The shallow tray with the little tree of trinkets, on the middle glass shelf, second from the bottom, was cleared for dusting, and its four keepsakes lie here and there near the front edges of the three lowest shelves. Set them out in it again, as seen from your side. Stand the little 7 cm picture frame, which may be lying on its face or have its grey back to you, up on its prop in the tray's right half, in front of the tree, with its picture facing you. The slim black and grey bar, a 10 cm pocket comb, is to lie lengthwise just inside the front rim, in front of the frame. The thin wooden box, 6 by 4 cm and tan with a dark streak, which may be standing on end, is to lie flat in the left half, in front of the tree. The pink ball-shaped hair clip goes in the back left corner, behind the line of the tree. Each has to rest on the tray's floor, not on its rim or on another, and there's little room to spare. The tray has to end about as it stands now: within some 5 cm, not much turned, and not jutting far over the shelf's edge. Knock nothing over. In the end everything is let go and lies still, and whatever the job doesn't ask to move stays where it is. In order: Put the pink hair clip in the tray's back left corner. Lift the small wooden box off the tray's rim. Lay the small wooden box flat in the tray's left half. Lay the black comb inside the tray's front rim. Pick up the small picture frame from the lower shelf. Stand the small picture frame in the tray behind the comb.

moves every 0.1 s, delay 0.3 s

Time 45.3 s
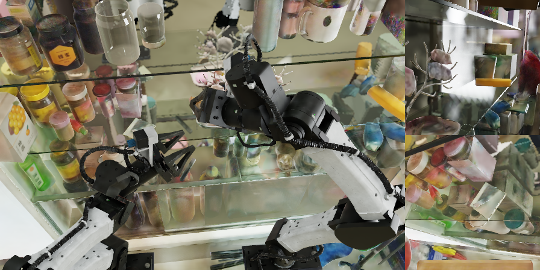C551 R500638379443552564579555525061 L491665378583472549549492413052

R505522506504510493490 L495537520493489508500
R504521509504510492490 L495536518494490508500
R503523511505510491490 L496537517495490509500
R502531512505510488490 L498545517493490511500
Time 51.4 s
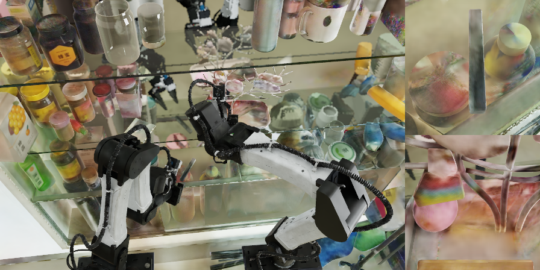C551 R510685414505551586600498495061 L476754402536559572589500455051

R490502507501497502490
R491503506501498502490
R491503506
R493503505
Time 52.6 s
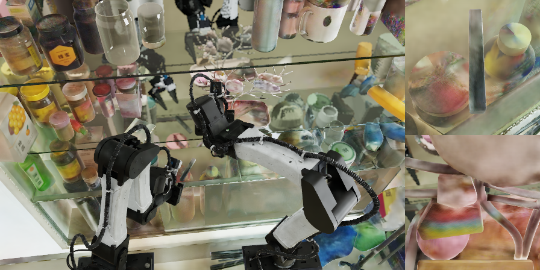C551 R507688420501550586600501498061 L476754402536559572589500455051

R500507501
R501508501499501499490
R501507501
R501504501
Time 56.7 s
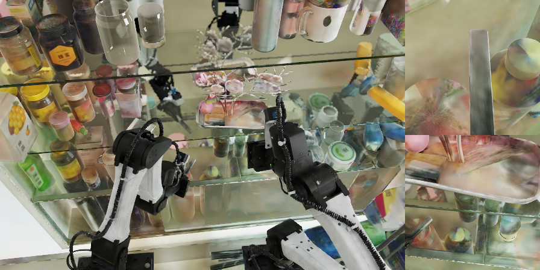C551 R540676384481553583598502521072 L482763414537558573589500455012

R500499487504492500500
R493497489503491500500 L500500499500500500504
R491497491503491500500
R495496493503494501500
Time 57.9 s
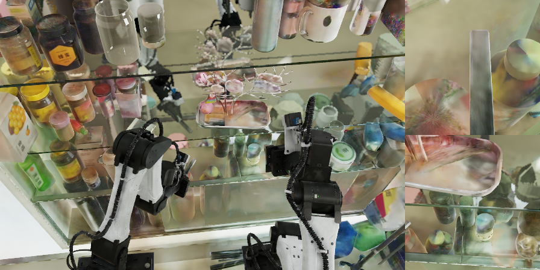C551 R548675382484550585598501518072 L482763414537558573589500455012

R491493494503494500500
R490493494503494500500
R491494494503494500500
R493495495502495500500
R495496497501497500500
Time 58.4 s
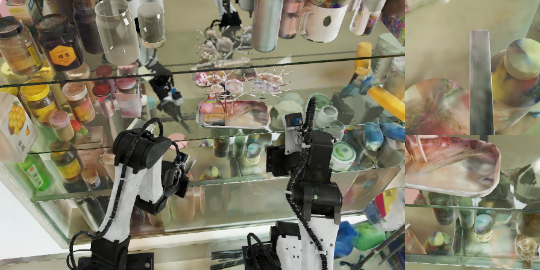C551 R548675381484549586598501518072 L482763414537558573589500455012

R498497499
R500498500
hold
hold
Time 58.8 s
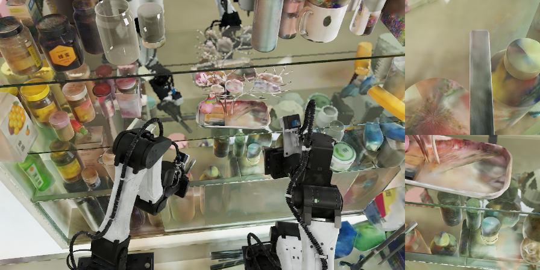C551 R546674380480547586597500522072 L482763414537558573589500455012

hold
L497491495499498500500
L494483489498496501500
L493470480501495499500
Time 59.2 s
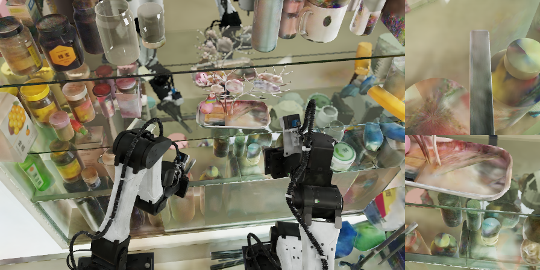C551 R546674380480547586597500523072 L482763414537558573589500455012

R502500501 L495460476506494496500
R502500501 L502473467504500500500
L506487465501505504500
L509493467500508506500
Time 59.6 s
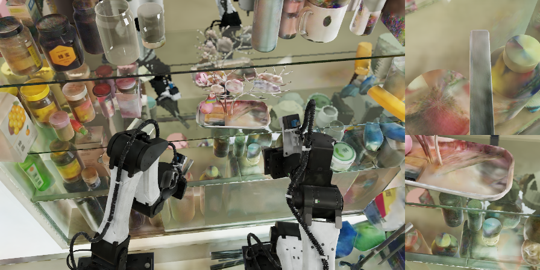C551 R545674380479547586597500523072 L480756408536557574590500456012

L527480482505512503500
L544468495509516500500
L550462499511519499500
L549461497510520500500
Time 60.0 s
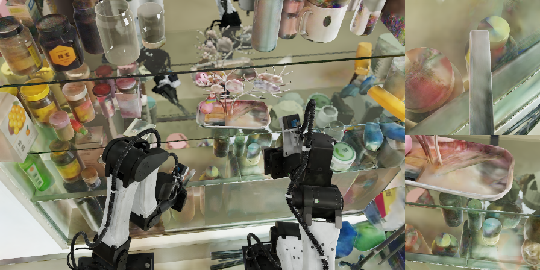C551 R545674380479547586597500523072 L482754396540559570586502450012

L543465487506522503500
L540467479503525505500
L528464476501526506500
L517462475499527507500
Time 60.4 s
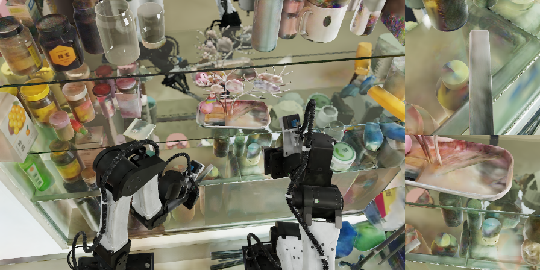C551 R545674380480547586597500523072 L497741395555548568575507434012

L509453479502525508500
L506445484505523508500
L508443491508521510500
L512445495510520512500
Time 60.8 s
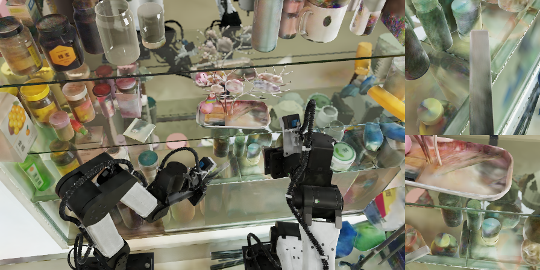C551 R546674380480547586597500523072 L505725390569545557558513420012

L517452500510520514500
L519456503510519516500
L519452509512517514500
L519448515513515512500
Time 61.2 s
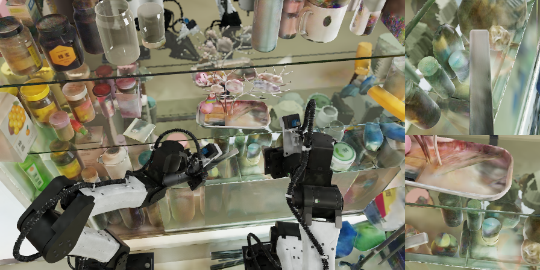C551 R546674380480547586597500523072 L509704391576541550542528414012

L517455514511510509500
L515460512509507505500
L508477504505505504500
L504490500501504503500
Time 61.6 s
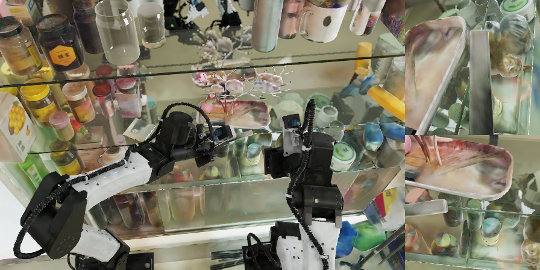C551 R546674380480547586597500523072 L517685398579538548529546416012

L501498497499503503500
L501499497498503502500
L502497497498503502500
L502496497499503502500
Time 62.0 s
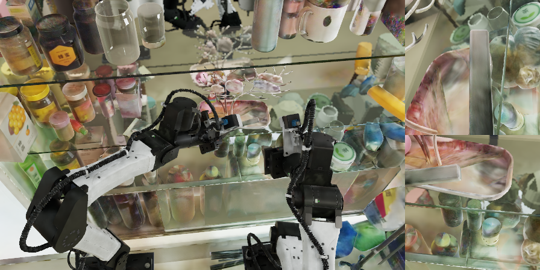C551 R546674380480547586597500523072 L518680400579537548526550418012

L501496498
L501497498
hold
hold
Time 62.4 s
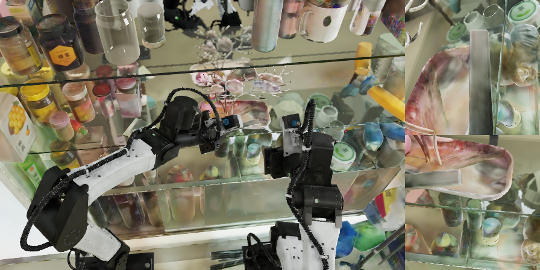C551 R546674380480547586597500523072 L519680400580539547524550417012

hold
hold
hold
L506499511501502500500
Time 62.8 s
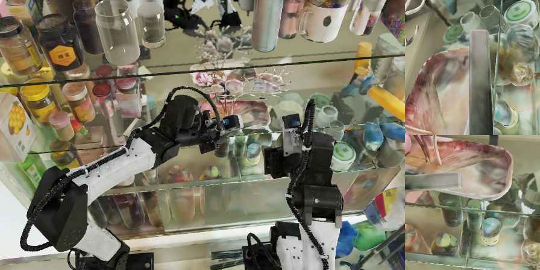C551 R546674380480547586597500523072 L519679399580540545523550416012

L513500521502505501500
L516506531502506502500
L514511533501506503500
L509509522501504503500
L506506519501503502500
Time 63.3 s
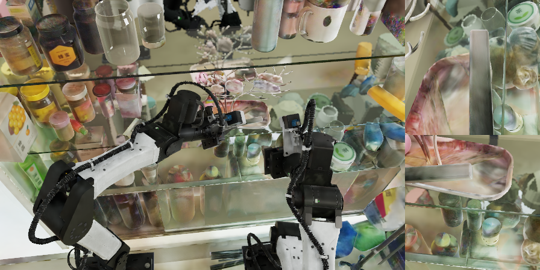C551 R546674380480547586597500523072 L521679403581540544521550416012

L504505515
L503506516500501501500
L501508510
L501505504
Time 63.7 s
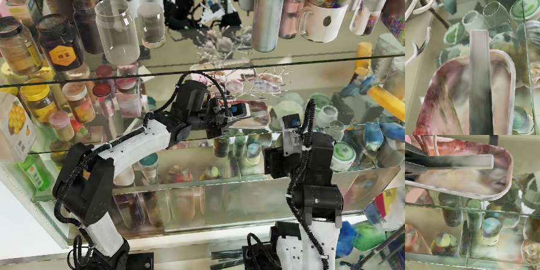C551 R546674380480547586597500523072 L525682412581542541516551416012

L500502500
hold
L500502500
L500502500
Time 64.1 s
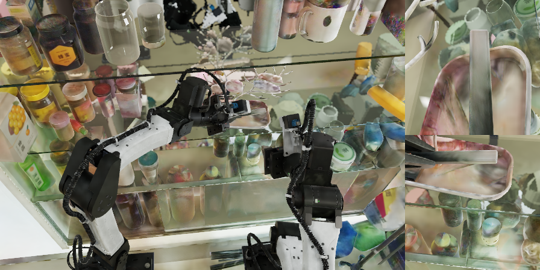C551 R546674380480547586597500523072 L525683415581543541516551416012

L499506499499502503500
L499510497499505506500
L499511498499506507500
L499512498499506507500
L498512498499506507500
L498512498499506506500
L499511498499506506500
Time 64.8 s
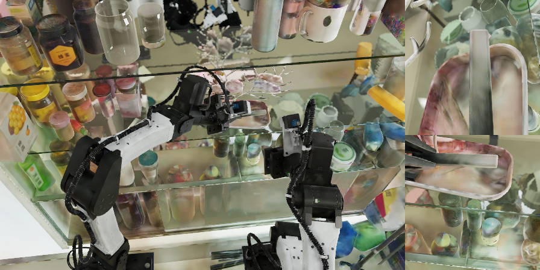C551 R546674380480547586597500523072 L525684415581546538510552415012

L499512498499505506500
L499512498499506506500
L499512498499506507500
L499510500499505505500
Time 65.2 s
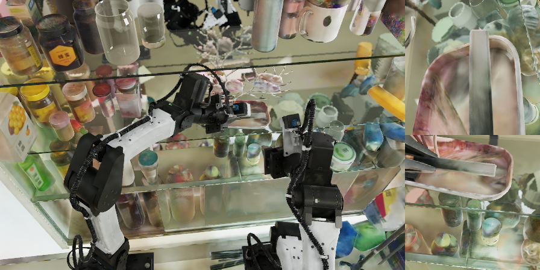C551 R546674380480547586597500523072 L525686416580550533502553415012

L500508501499503504500
L499507500498502503500
L499506499498501502500
L499506498
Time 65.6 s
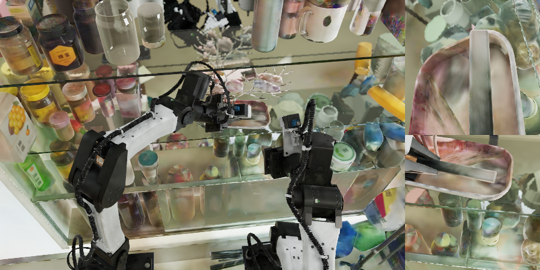C551 R546674380480547586597500523072 L525688416579553530496554416012

L499506498
L499506498498501501514
L499506498498501501511
L499505498498500501508
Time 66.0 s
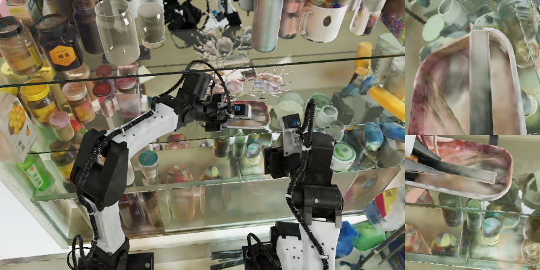C551 R546674380480547586597500523072 L525688417579554530495554416012

L500505499
L500504499
L500503499
L500502499
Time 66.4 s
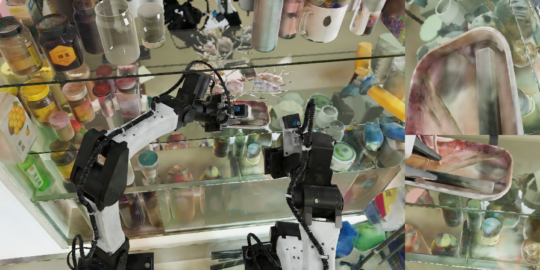C551 R546674380480547586597500523072 L525689416579555529494553415021

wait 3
L502494500500495496500
L504487500500491491500
L503483499501488488500
L501476498503486487500
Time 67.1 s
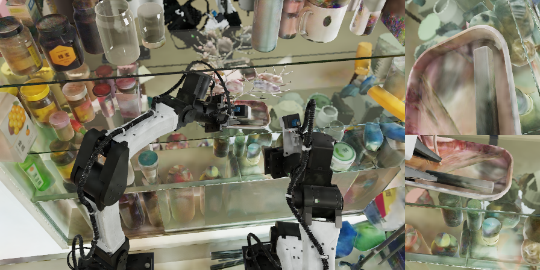C551 R546674380480547586597500523072 L525689416578555529494552415021

L500465495505486486500
L499461493505485485500
L493462484504485486500
L487464474503485487500
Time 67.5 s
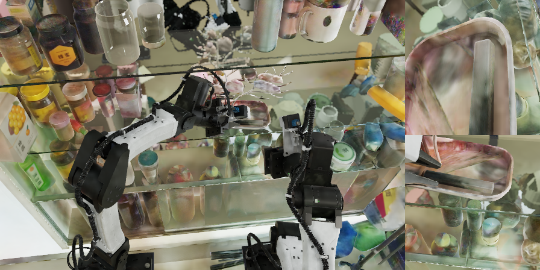C551 R546674380480547586597500523072 L525691415579552534506548412021

L487467476504488489500
L483471475501491489500
L479479476497494490500
L474488469493496491500
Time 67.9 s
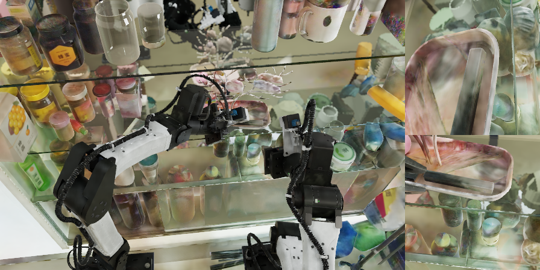C551 R546674380480547586597500523072 L522686407578547541519545413021

L478488474494498492500
L471492481492496493533
L462497490490493494533
L455503493488492495519
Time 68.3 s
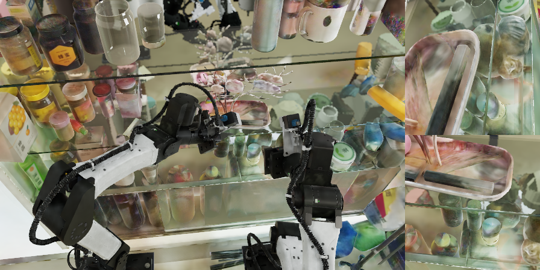C551 R546674380480547586597500523072 L516683399580544541524539411021

L454503491489492495500
L455502488489492494500
L456503486490492495500
L456503486491492495500
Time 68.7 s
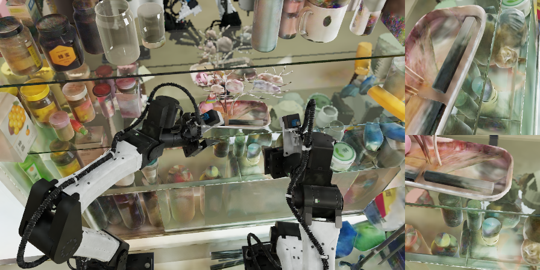C551 R546674380480547586597500523072 L505684399578545544533531411052

L456504486492493496500
L458505485492493497500
L459502485493494497500
L460499485494494496500
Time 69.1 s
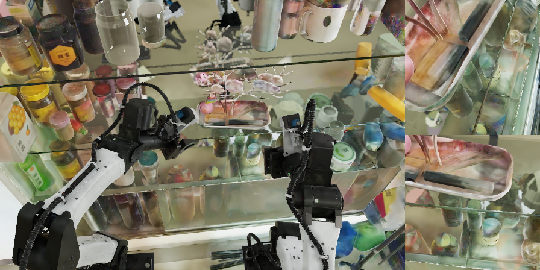C551 R546674380480547586597500523072 L490684398574546549544522413052

L462497485495494496500
L463496488495494496500
L464494490496494496500
L463492494496493496500
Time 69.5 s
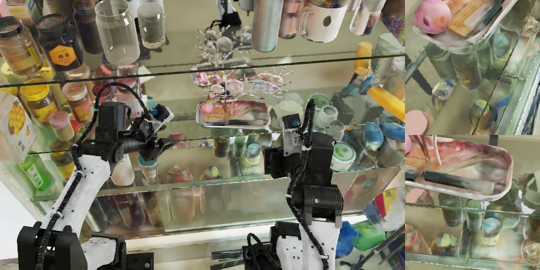C551 R546674380480547586597500523072 L473684398568548555557512419052

L464489498499492496500
L468490500499492497500
L473495501499493498500
L478495501499495498500
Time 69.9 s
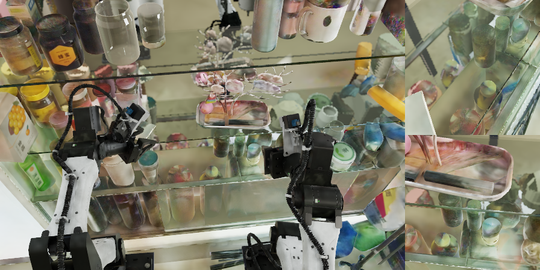C551 R546674380480547586597500523072 L458684398562549561568504427052

L485494500501497499500
L489495500501498499500
L492496500501498500500
L492497501
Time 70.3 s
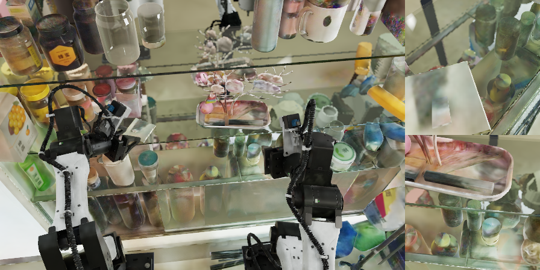C551 R546674380480547586597500523072 L448685399557550565575500434052

L493497501501498500500
L493498501
L494497501502498501500
L493498502501498501500
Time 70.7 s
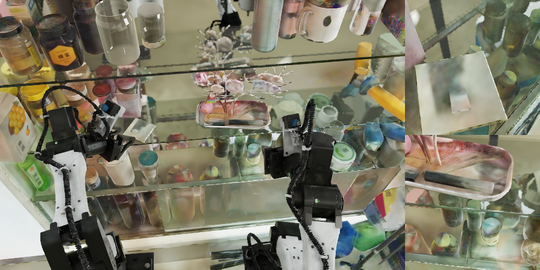C551 R546674380480547586597500523072 L445687400555551566578498437052

L494498501
L495497501
L497496500
L499495500503500501500
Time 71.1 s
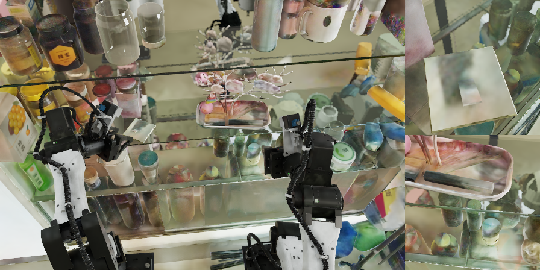C551 R546674380480547586597500523072 L444687400554552567579497439052

L499494500503500501500
L499494500503500501500
L499495500503500501500
L499495500
L500495500
L501495500
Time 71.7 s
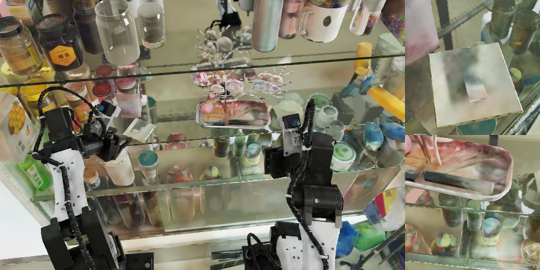C551 R546674380480547586597500523072 L443688400553552567580497439052

L501495500
L501495500
L501496500
L500497501
hold
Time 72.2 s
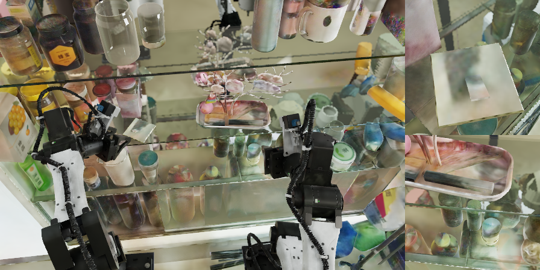C551 R546674380480547586597500523072 L443687400553551567580497440052

hold
hold
L502499513503498501500
L503498525505495501500
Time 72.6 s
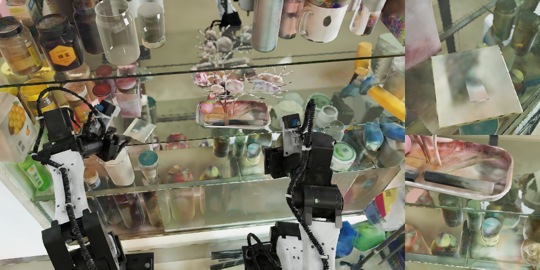C551 R546674380480547586597500523072 L443687400553551568579498439052

L509505528503496501500
L512515525499497500500
L509524519495497499500
L505528516494496499500
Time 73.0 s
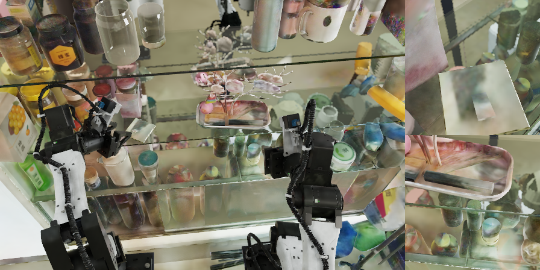C551 R546674380480547586597500523072 L445683405553546571579505438052

L503527513494495499500
L503525511495495500500
L502525508494496500500
L501525506493496500500
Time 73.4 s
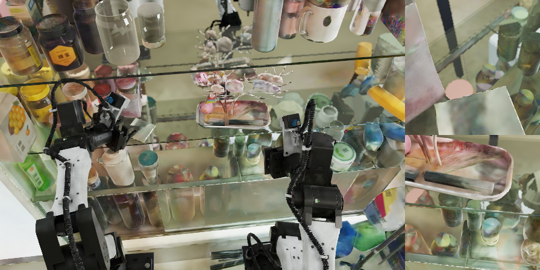C551 R546674380480547586597500523072 L448685409554545571578505437052

L501527505492496499500
L502529503491497499500
L503529502491497499500
L501526502492497500500
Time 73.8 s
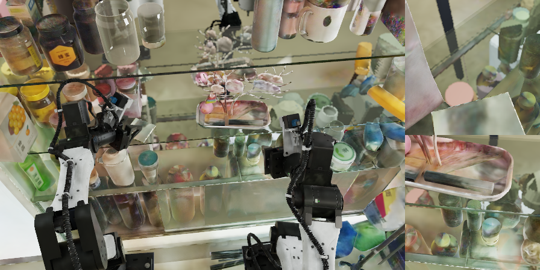C551 R546674380480547586597500523072 L450687411555544571578505437052

L500523501492496500500
L499521501493496500500
L499521501493496500500
L499521501493496500500
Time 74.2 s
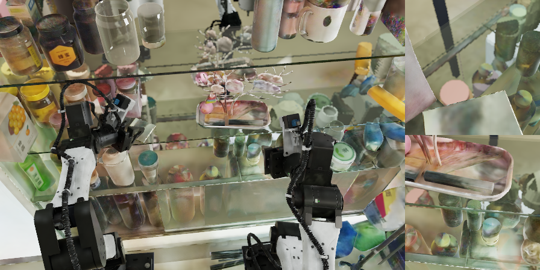C551 R546674380480547586597500523072 L451689411555545570577504436052

L499521501493496500500
L499518501494497500500
L498510501496498500460
L499504501498499500460
